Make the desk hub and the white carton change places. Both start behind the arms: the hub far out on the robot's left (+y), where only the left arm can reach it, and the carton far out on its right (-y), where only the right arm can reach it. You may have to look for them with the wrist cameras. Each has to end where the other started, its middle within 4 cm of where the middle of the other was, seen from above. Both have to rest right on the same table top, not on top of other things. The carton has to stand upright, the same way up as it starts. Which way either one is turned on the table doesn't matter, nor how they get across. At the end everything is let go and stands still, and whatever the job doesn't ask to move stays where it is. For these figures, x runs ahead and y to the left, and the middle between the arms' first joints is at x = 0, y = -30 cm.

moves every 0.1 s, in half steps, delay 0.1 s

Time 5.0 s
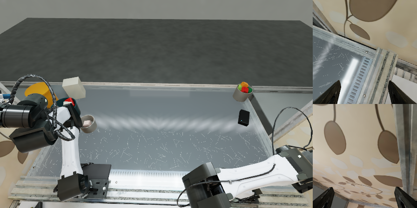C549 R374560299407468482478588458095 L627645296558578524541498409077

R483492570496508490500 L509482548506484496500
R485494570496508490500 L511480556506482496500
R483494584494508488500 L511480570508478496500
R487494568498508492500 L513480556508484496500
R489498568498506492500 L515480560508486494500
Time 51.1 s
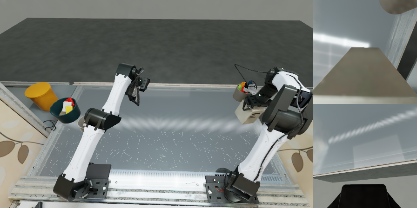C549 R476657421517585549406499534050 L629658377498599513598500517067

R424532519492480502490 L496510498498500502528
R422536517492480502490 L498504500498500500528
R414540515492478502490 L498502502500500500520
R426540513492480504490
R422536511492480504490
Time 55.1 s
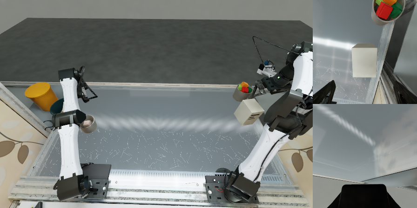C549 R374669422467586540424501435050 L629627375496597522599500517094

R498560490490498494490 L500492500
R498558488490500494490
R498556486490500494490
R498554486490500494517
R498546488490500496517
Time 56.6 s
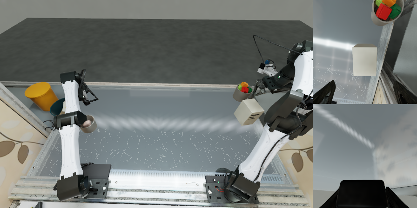C549 R374676421468588536425500434065 L629626375496597523599500517094

R500416498506500508500
R500398500510500510500
R500386506514502512500
R500388504514502512500
R500392504514502510500
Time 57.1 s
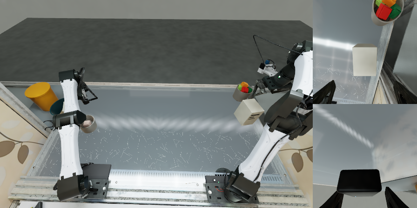C549 R373671420467587536425498434065 L629626375496597523599500517094

R498400508514502510500
R500412508514502510500
R502416508512502510500
R502418506512502510500
R500412508512500510500
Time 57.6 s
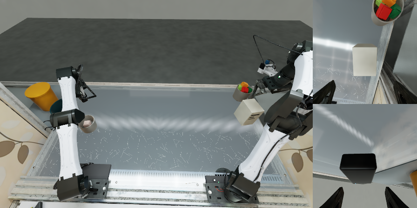C549 R373666420465586538425499434065 L629626375496597523599500517094

R500412506512500510500
R500414506512500510500
R502432502508502508500
R504442500506502506500
R504440502508502506500
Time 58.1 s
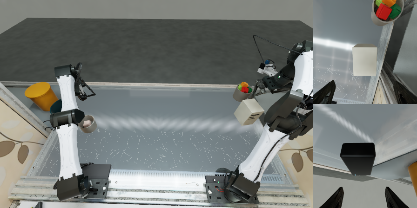C549 R372662420464584539425499434065 L629626375496597523599500517094

R504440502508502506500
R504440502508502506500
R504444502508502506500
R504456502506500504500
R506478502
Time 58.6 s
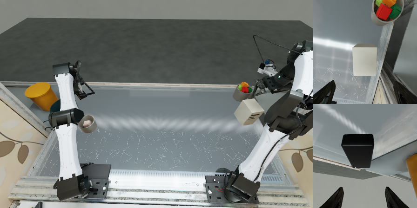C549 R372654420462582543425499434065 L629626375496597523599500517094

R504502502
R502516500
R500518500
R500516500
R498516500
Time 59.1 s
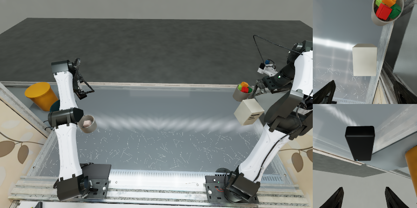C549 R373652421461581543425499434065 L629626375496597523599500517094

R498516502
R500516502
R500516500
R500518498
R500512500
R500508500
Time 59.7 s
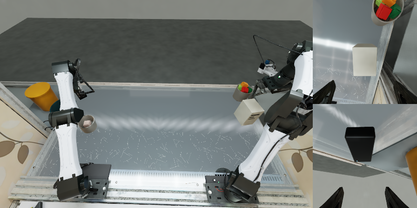C549 R372653421462582543425499434065 L629626375496597523599500517094

R500508500
hold
hold
hold
hold
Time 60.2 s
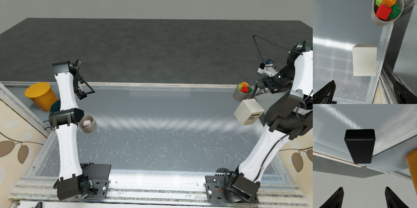C549 R372654421462582543425499434065 L629626375496597523599500517094

hold
hold
hold
hold
hold
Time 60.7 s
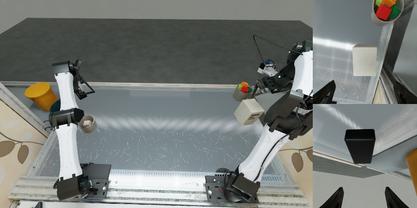C549 R372654421462582543425499434065 L629626375496597523599500517094

hold
hold
hold
hold
hold
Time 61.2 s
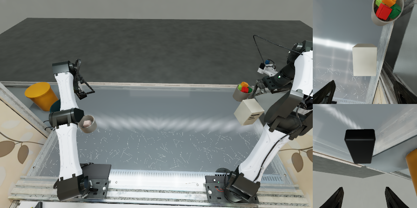C549 R372654421462582543425499434065 L629626375496597523599500517094

done
